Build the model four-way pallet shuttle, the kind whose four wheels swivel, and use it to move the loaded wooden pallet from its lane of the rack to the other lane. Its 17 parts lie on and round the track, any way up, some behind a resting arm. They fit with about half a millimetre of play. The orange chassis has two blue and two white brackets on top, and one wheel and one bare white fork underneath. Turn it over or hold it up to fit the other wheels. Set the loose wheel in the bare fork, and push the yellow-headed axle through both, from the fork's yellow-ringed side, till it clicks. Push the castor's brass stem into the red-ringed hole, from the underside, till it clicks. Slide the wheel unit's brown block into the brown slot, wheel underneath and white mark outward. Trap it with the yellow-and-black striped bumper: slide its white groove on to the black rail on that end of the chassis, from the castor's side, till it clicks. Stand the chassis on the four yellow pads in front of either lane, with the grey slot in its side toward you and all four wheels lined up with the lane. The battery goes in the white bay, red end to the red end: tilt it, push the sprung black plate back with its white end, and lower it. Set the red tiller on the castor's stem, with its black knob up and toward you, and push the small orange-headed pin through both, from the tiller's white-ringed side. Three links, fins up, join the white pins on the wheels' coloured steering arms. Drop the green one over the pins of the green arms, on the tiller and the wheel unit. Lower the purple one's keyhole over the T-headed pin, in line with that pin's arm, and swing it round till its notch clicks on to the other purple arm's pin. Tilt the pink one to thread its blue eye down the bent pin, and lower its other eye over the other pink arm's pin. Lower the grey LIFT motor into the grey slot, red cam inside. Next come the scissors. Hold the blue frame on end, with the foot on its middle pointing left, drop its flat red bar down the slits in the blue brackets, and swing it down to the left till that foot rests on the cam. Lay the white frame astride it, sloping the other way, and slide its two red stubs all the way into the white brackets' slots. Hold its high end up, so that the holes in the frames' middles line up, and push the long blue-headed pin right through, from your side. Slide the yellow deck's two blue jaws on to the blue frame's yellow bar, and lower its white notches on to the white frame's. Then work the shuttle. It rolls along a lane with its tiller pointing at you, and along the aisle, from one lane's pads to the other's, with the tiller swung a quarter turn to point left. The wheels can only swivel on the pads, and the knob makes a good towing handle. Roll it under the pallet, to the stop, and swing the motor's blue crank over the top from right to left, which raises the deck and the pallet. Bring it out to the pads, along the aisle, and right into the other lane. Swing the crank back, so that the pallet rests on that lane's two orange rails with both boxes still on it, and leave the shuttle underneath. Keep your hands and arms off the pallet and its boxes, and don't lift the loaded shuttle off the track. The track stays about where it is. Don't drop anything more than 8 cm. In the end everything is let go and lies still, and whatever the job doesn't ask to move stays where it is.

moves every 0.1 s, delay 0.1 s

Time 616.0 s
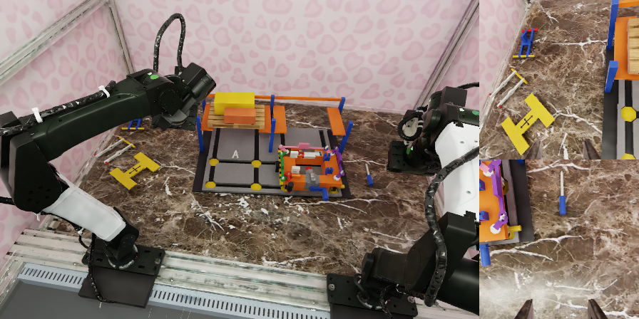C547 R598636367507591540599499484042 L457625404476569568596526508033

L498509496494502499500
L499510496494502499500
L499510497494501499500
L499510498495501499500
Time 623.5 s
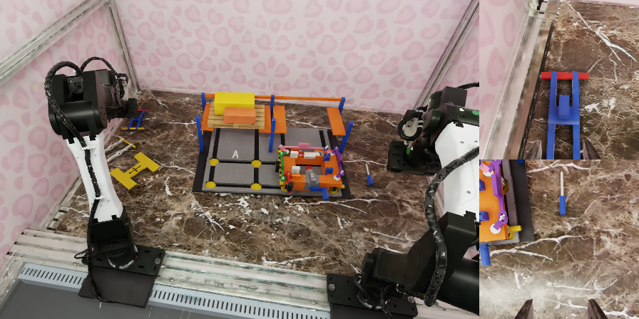C547 R598636367507591540599499484042 L402668467499571570600502499033

L499498501
hold
hold
hold
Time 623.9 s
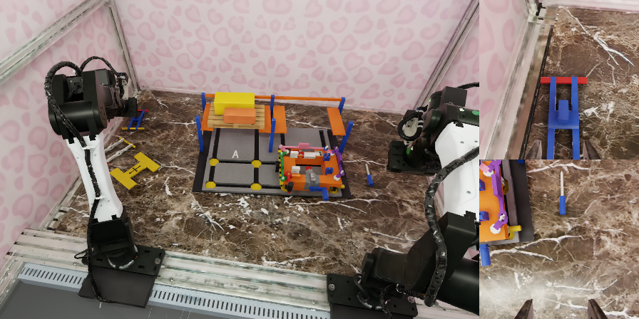C547 R598636367507591540599499484042 L402668468500570571600502498033

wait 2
L503509507499500499500
L505515514498501499500
L505516515
L506515513
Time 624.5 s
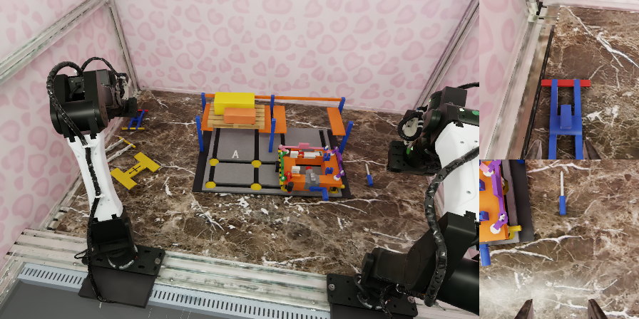C547 R598636367507591540599499484042 L401670470500571571600502498033

L506512511
L506509513
L506507510
L506506508
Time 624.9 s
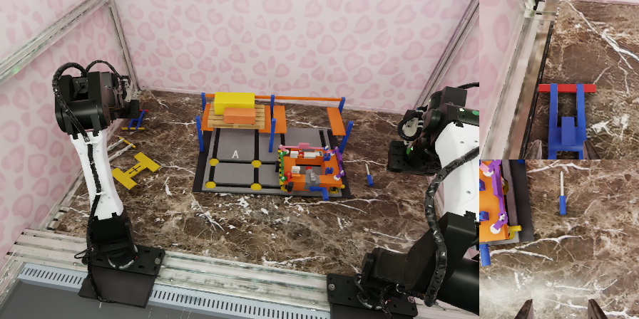C547 R598636367507591540599499484042 L401675473501572570600502497033

L505505508
L505505509
L505504508
L505505507
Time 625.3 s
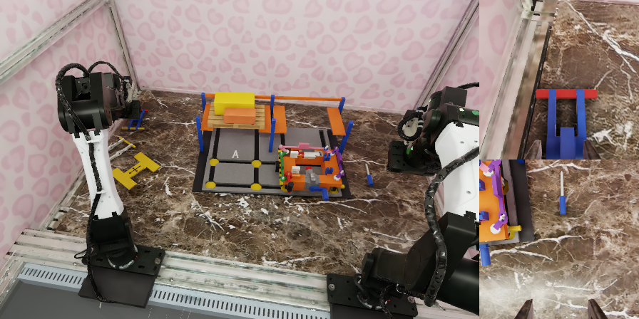C547 R598636367507591540599499484042 L401676475501571570600502497033

L505505507
L504504506
L504503504
L504502502
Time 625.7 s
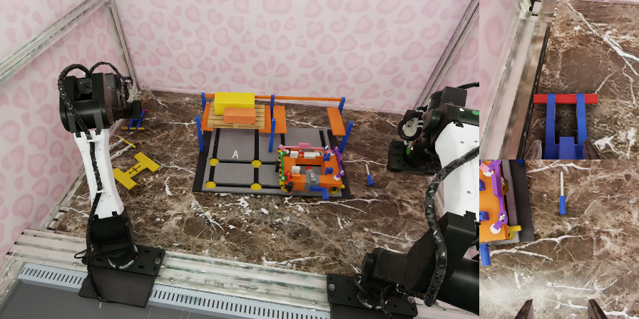C547 R598636367507591540599499484042 L402678477501571570600502497033

L504501502
L504501502
L504501501
L502501501
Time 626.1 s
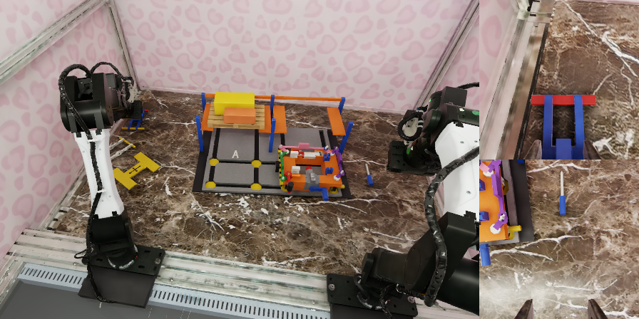C547 R598636367507591540599499484042 L402678477501571570600501496033

hold
hold
hold
L499499500500500500467
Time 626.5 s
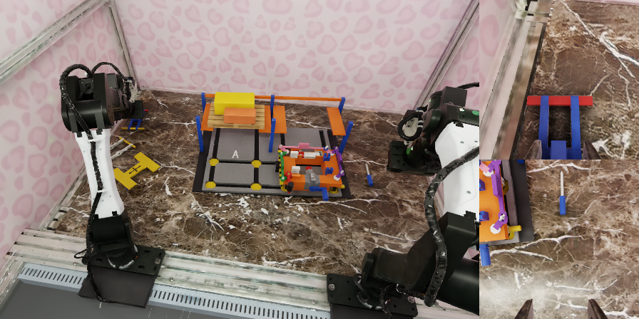C547 R598636367507591540599499484042 L403678477501571570600501497033

L500499500500500500467
L500500500500500500487
L500500500500500500490
L500500500500500500490
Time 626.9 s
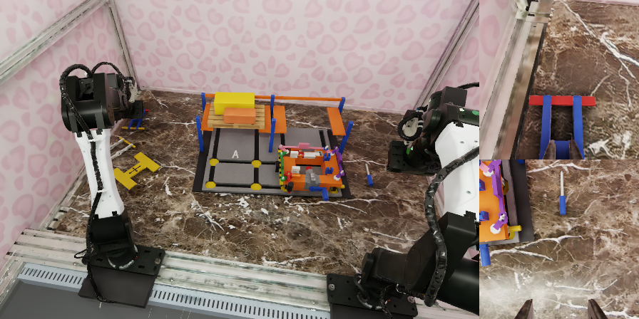C547 R598636367507591540599499484042 L403678477501571570600501497011

L500500500500500500490
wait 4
R490498508501494500520 L501488500
R480495515501487501520 L501477499
R469492522501481501511 L508468496499500497490
R464489527502478501500 L515462492499500495490
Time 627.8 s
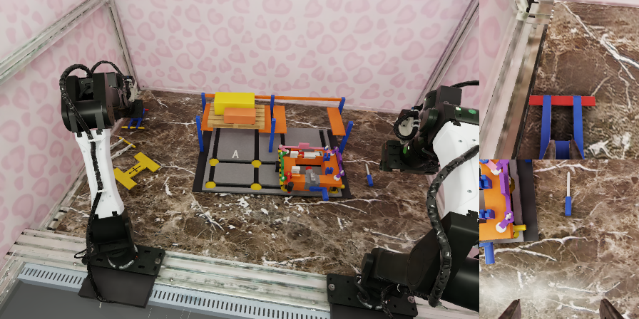C547 R595637368505592540600499490060 L403677478501572570600501497011

R472489520503483501500 L515463492499500495490
R471490518503484502500 L520459491500501494490
R467489518503482502500 L524459489500501492490
R470489517503484502500 L521466489499501493490
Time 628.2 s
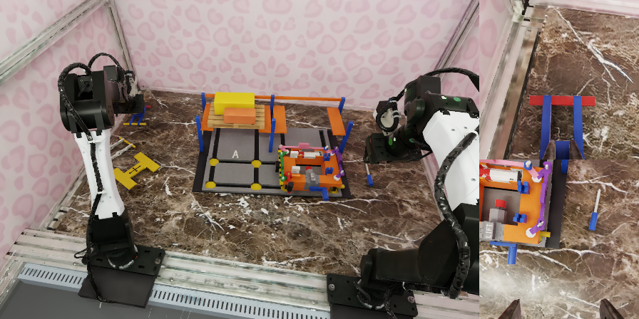C547 R586635374496591541600500509060 L406671476504573568600497498011

R467490516503483502500 L524465487499501492490
R465490515503482502500 L525466485498501491490
R467490514503483502500 L521468486499500492490
R465490513503483502500 L523466484499500492490
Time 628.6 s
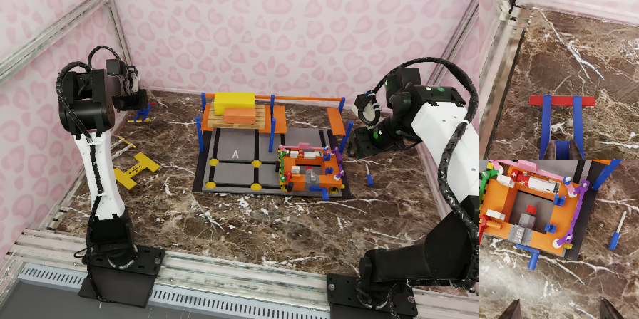C547 R576633379488591540596501527060 L412666474508575566599490499011

R462489512503482502500 L524465482499500491490
R465490511503484502500 L522469483498501492490
R462490509502483503500 L523470480497501491490
R460491507502482503500 L524472478497501491490
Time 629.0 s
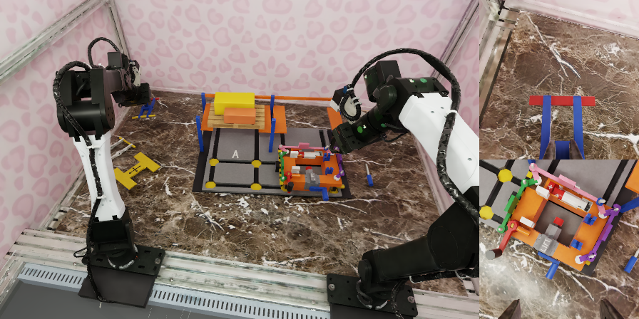C547 R566631381480590538591502542060 L418659471513575565599484500011

R463491506502483503500 L521473480497501492490
R460491503502482503500 L523470478497501492490
R458491502502482503500 L524471476497501491490
R461491501502483503500 L521474477497501492490
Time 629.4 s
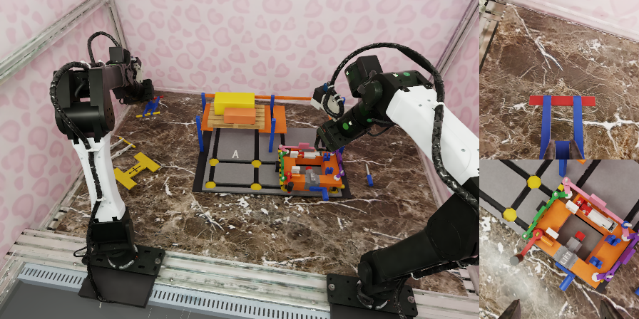C547 R554630383473590535582502557060 L423655467517576563597477501011

R459492499502483503500 L522473476497501491490
R458492497502482503500 L522474473496500491490
R459492497501483503500 L521478474495500492490
R458492495501483504500 L523477471495501491490
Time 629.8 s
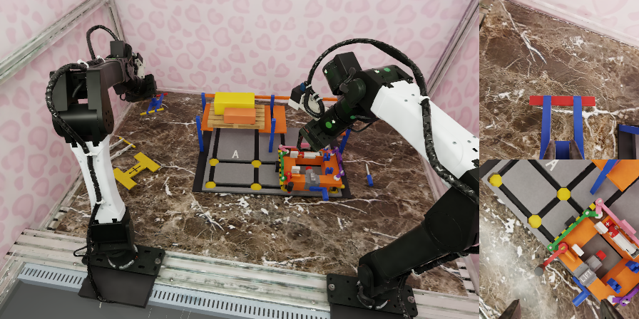C547 R542628382466589530570503571060 L429649463522576561596471502011

R457493493501482504500 L524477469494501491490
R464494492501485504500 L520480472495501492490
R467493492501486503500 L521478469494501491490
R470493493501487503500 L523477466493500490490
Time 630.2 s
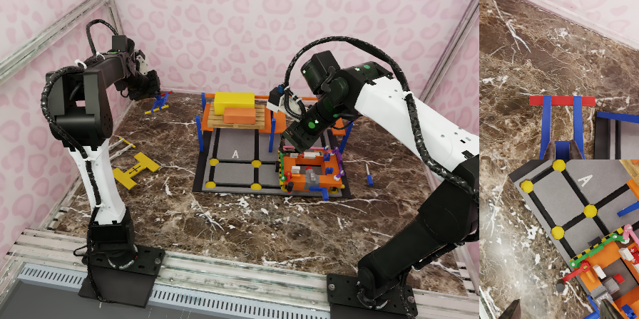C547 R531628380460589524558504581060 L434644459526576559594465504011

R471493493501488503500 L525476461492500490490
R474495492501489503500 L527473459492500489490
R482496494500493503500 L526474457492500489490
R488495497501495503500 L525477456491500489490
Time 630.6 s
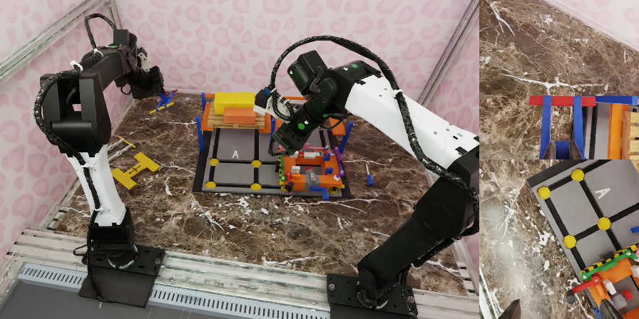C547 R524627378457588520549504587060 L440637451532577555590458507011

R492495500501497503500 L523480455490500489490
R493495501501498503500 L523482453489500489490
R493495501501498503500 L523483452489500490490
R493495501501498503500 L522484451488500490490
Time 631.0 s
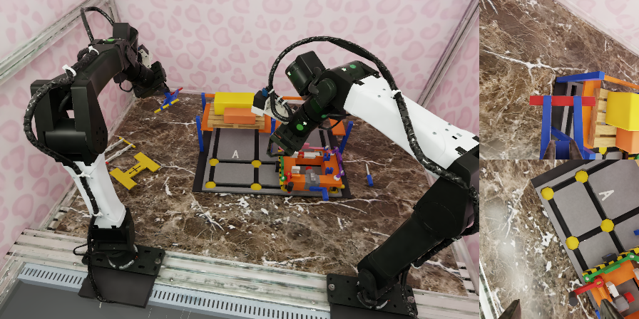C547 R523627377457588520548504587060 L447630443538577552586451510011

R494495501501498502500 L516490461490500492490
R495496501 L514493462490500492490
R497499500 L512494464491500493490
R499500500 L513493463491501493490
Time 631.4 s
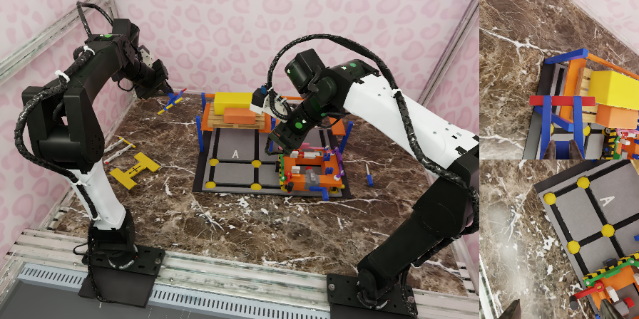C547 R522626377455587520547504588060 L451626435542577548583446515011

L511495468493501495490
L509497471493501495490
L508499473493501495490
L508500473493501496490
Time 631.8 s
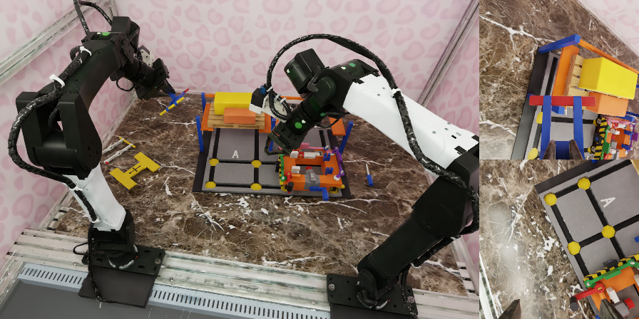C547 R521626377455587520547504588060 L453623430545577546581443517011

L508499473493502496490
L508499473493502496490
L507499474494502496490
L507498475494501496490
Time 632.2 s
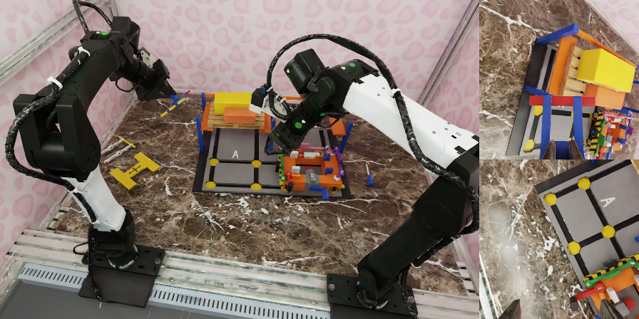C547 R521626377455587520547504588060 L455622427546578543579442519011

L507498476495501496490
L506500479495502497490
L504502481495502497490
L504503483495502498490
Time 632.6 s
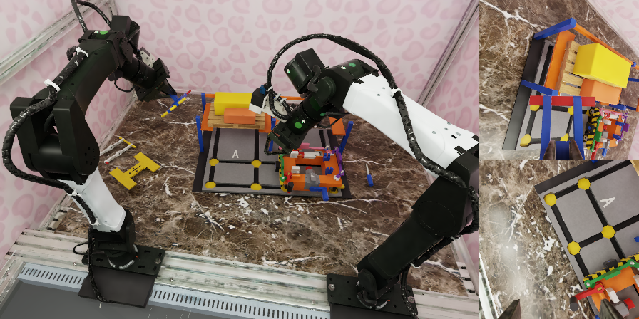C547 R521626377454587520547504588060 L455621425547577543578441520011

L504503484496502498490
L503502484496502498490
L503502486497502498490
L502501490
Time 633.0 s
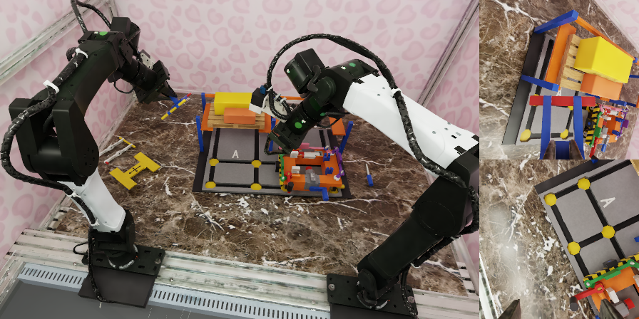C547 R521626377454587520547504588060 L456621423548578541578441521011

L501501495
hold
hold
hold
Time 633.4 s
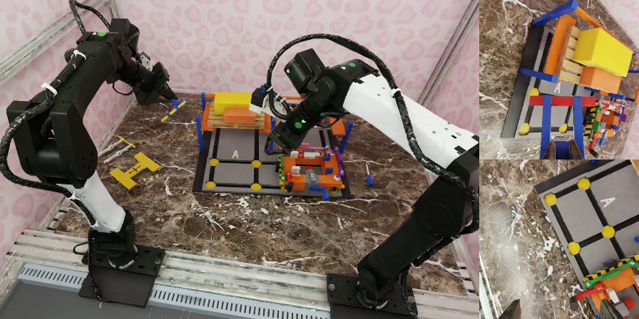C547 R521626377454587520547504588060 L457621421550578539577440521011

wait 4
L504497490498499499490
L508492479495499497490
L511488468493498495490
L512485462491498493490
L511486460490497493490
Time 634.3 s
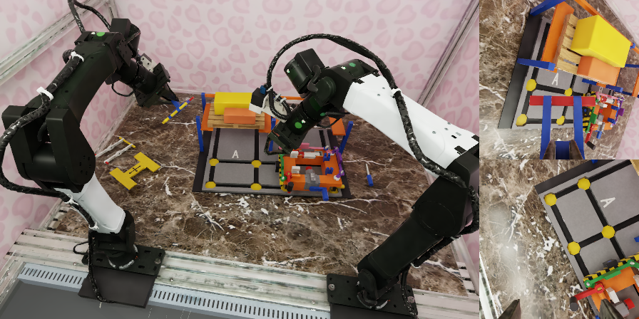C547 R521626377454587520547504588060 L459619415551577537576439522011

L511489459488497493490
L510491459487497493490
L510492458486497493490
L509493458486496493490
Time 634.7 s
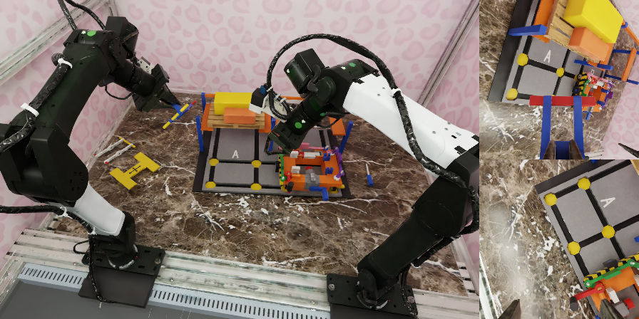C547 R521626377454587520547504588060 L462614404556577532572436527011

L508493457486496493490
L509495459484496493490
L511497462483496492490
L519506478479496491490
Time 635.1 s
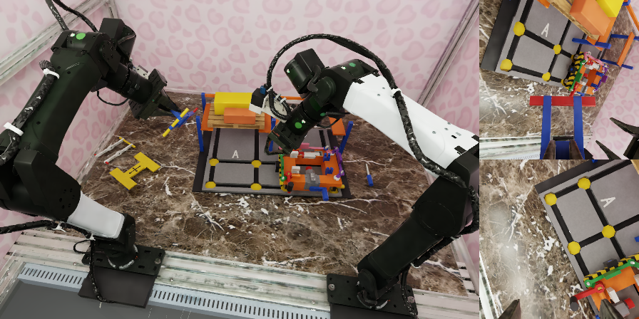C547 R521626377455587520547504588060 L465611391560576526567435534011

L526513494477495490490
L532519505475495489490
L535521512475494490490
L536520513476494490490
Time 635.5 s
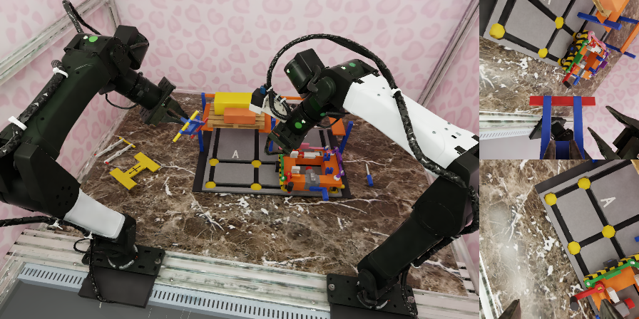C547 R521626377455587520547504588060 L472615388566574512561438549011

L536518512477494490490
L536518508477494491490
L536519506476494492490
L536520503475494493490
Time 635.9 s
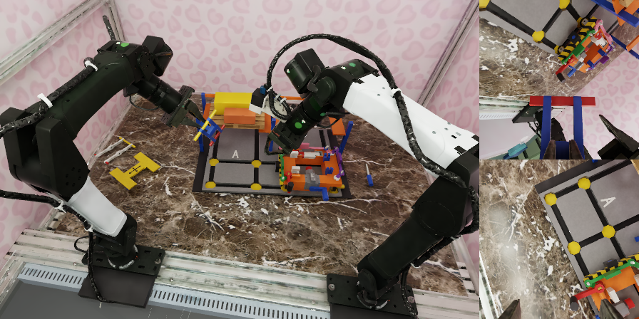C547 R521626377455587520547504588060 L482622390571570498555446563011

L536521502474494493490
L535523499474495495490
L535523497473495495490
L534523494473495496490
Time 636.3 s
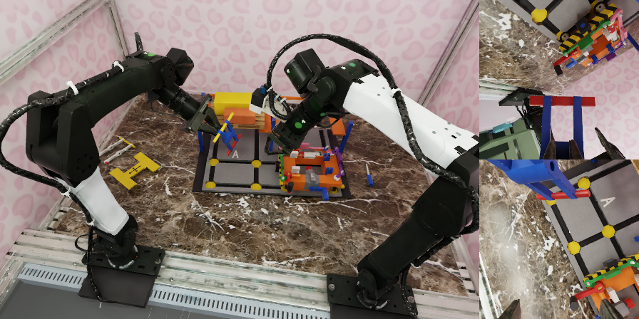C547 R521626377455587520547504588061 L492630390574565486551459575011

L533523491472495497490
L532523489473496499490
L529521489474496499490
L522516491478497500490
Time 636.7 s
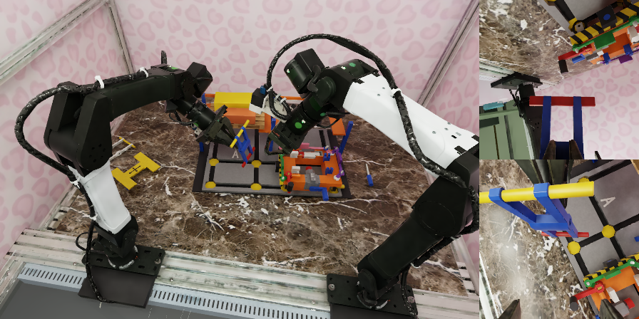C547 R521626377455587520547504588061 L502638388576560473549476584011

L517514491480497500490
L515511491482497501490
L513511490483498501490
L512511490484498501490
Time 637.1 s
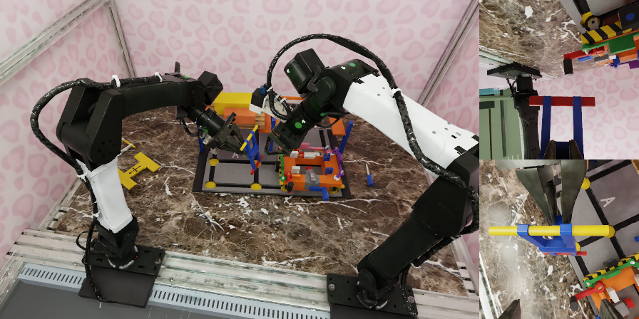C547 R521626377455587520547504588061 L507642386576556467547487587011

L508510492486498501490
L507510493487499502490
L507509493487499502490
L508510492487499502490
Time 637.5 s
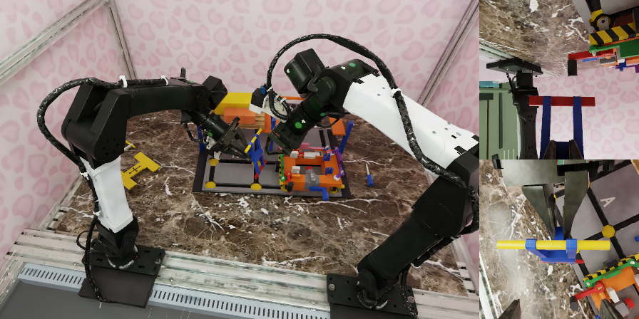C547 R521626377455587520547504588061 L509644384576554464547493588011

L508508491487499502490
L506507492488499502490
L504507493489499502490
L502506495490499502490
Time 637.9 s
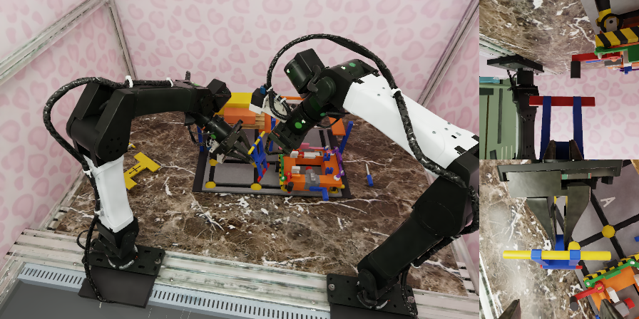C547 R521626377455587520547504588061 L511645383576552462547497588011

L501505495491499501490
L501505495491499502490
L501505495491499502490
L501504495493499502490
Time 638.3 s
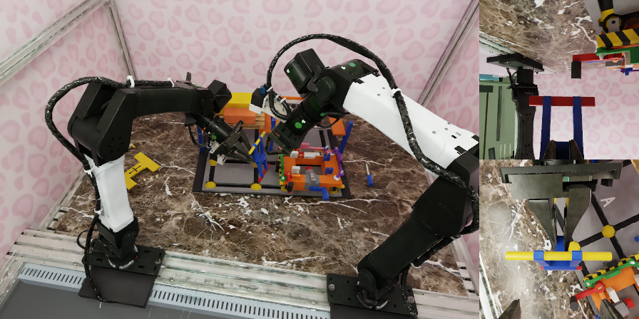C547 R521626377455587520547504588061 L512646383576551461546500589011

L500502496495500501490
L499500496497500501490
L499500498
hold
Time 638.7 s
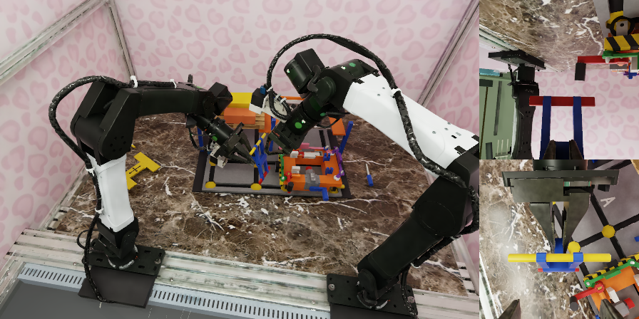C547 R521626377455587520547504588061 L512646382576550459546504589011

hold
hold
hold
hold
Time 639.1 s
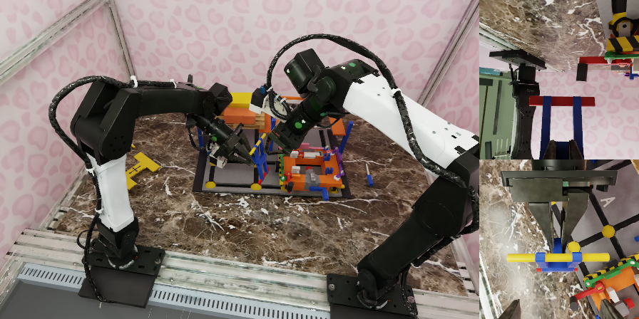C547 R521626377455587520547504588061 L512647381576550458546505589011

R497505501
R495510502
R493514503
R492519504499501501500
R491521505
R491521506
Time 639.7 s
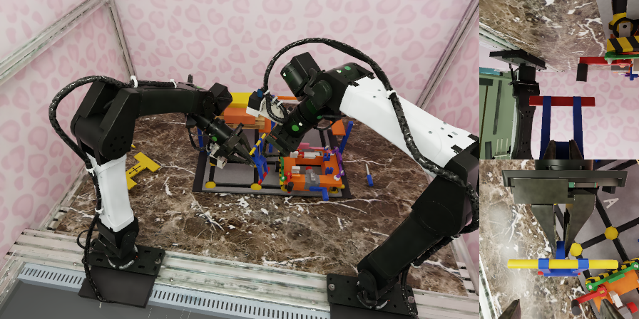C547 R520628377455587519546505589061 L511647381576550458546506589011

R490519507
R491517507
R492514506
R493513506
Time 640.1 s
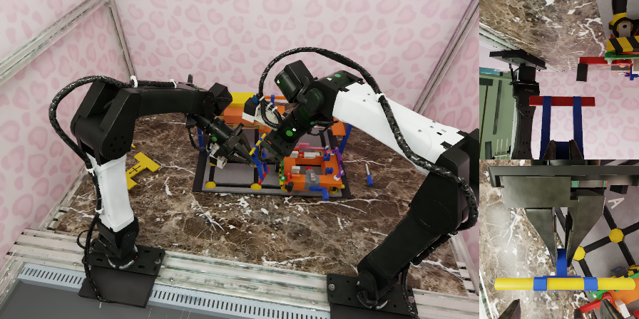C547 R517633378455587518546505589061 L511647381576550458546506589011

R494513505
R495514505
R495515504
R495514504
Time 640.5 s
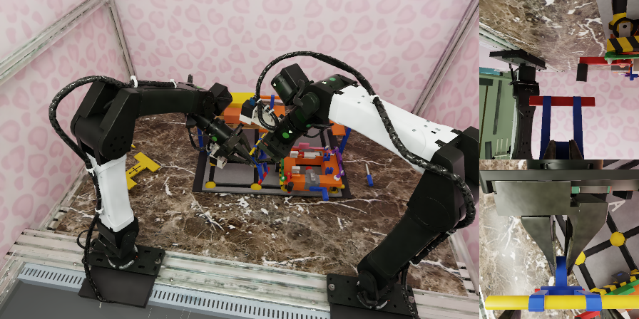C547 R516635379454587519546505589061 L511647381576550458546506589011

R496512503
R497509503
R498508502
R499507502
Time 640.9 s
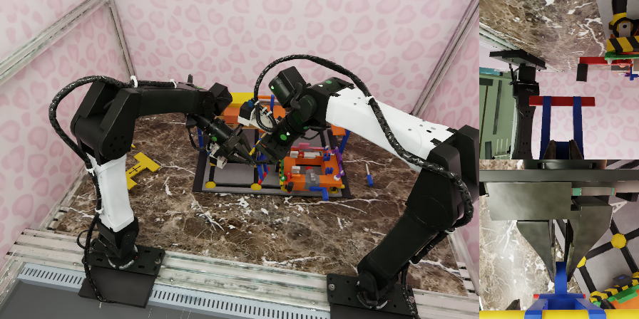C547 R515637380454587519546505589061 L511647381576550458546506589011

R499507501
R499507501
R500506501
R499504501
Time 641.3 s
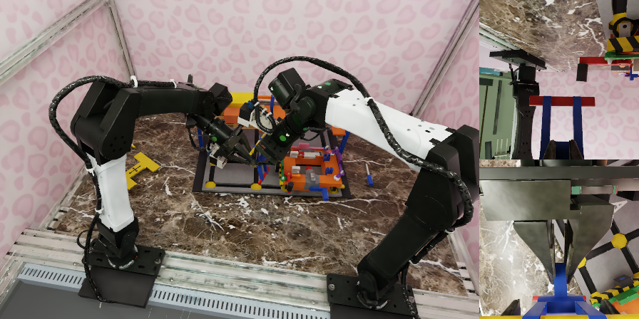C547 R515638380454587519546505588061 L512647381576550458546506589011

R500501501
hold
hold
R500500499500500500460
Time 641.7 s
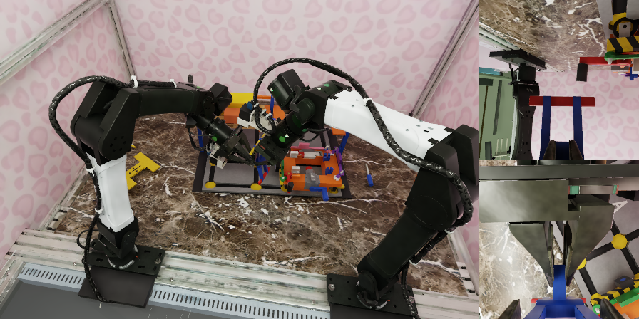C547 R515638380454587519547505588061 L512647381576550458546506589011

R500500499500500500460
R501500499500500500460
R501500499500500500463
R500500499500500500463
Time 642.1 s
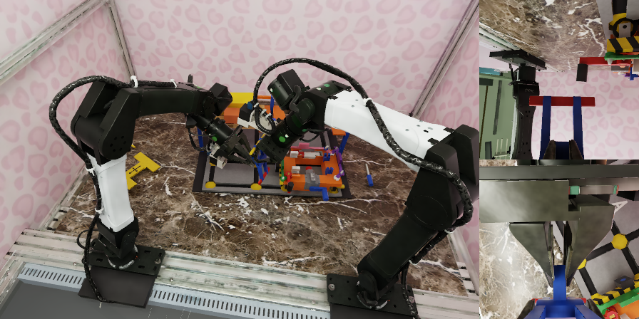C547 R515638380454587519547505588039 L512647381576550458546506589011

R500500499500500500463
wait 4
L500499500500500499514
L500499500500500499514
L500499500500500499512
R500497501
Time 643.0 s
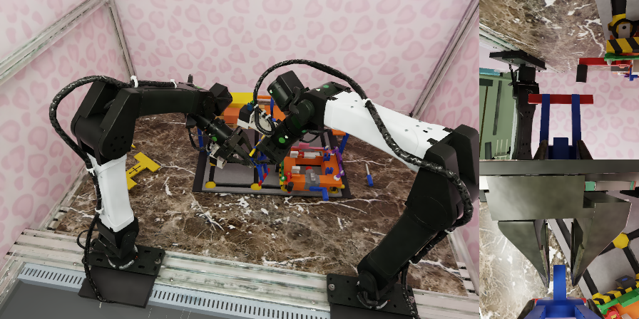C547 R515639380454587519547505588038 L511647382576550458546505589023

R501497501
R500497501
R500497501 L493496504
R500497501 L487492507500499500500
R500497501 L485491508
R500497501 L483491507
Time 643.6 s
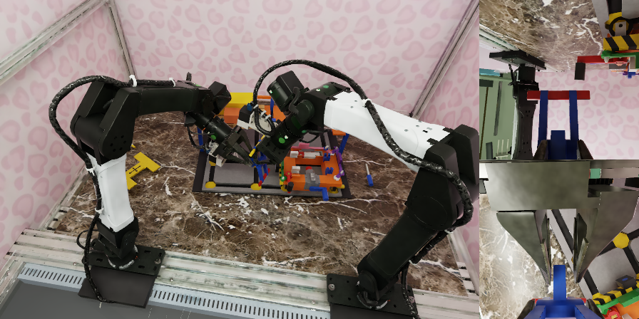C547 R515639380454587519547505588038 L510646383576550459545504589023

R500497501 L485493503
R500497501 L487494501
R500497501 L489495500497501501500
R500497501 L490495500497501501500
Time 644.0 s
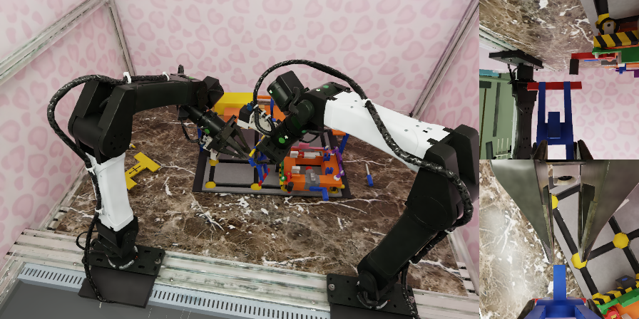C547 R515639380454587519547505588038 L507643386577551460545502589023

R500497500 L490496500497501501500
R500498500 L490498500496501501500
L491499499496500501500
L493501499496500501500
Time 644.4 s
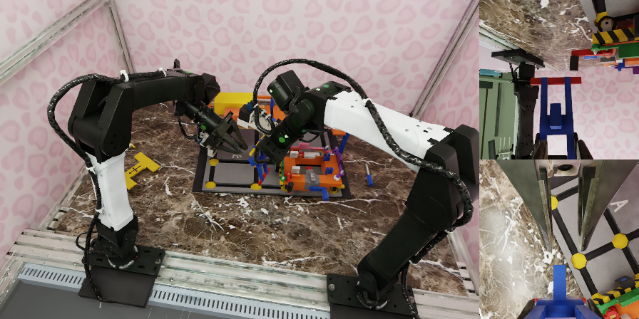C547 R515639380454587519547505588038 L504641387576551460545502589023

L496501498496500501500
L497501498497500501500
L498501498497500501500
L498501498497500501500
